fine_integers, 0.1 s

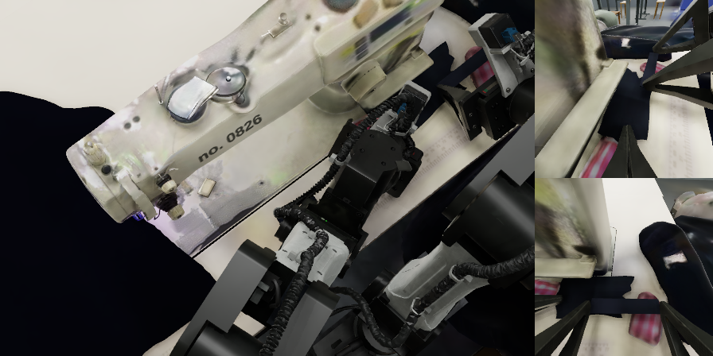R 179 -455 45, 80 0 -59, 1 -100 2, 86. L 191 -347 17, 33 -81 -48, -94 -35 -4, 0. Camera 29 -13 1005, 20 -15 -97, -61 -79 0
17918,-45487,4498,27969,293,14112,8619,19075,-34656,1716,18825,-13401,11578,0

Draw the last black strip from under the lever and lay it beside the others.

17038,-45097,4392,28243,472,13948,7358,19462,-35403,3768,18362,-12960,12195,0
